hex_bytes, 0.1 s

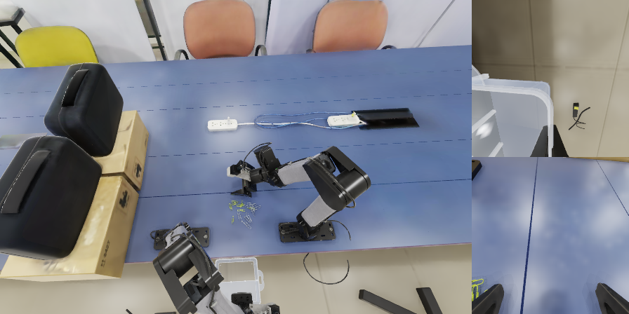R -30 794 383, -84 54 3, -2 -10 99, 92. L 6 896 -32, 9 97 22, 4 22 -98, 2. Camera 835, -2 84 53, 100 3 0

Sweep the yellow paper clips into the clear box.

7CC7FB81B8008008000007FD7DF807800800800FFF
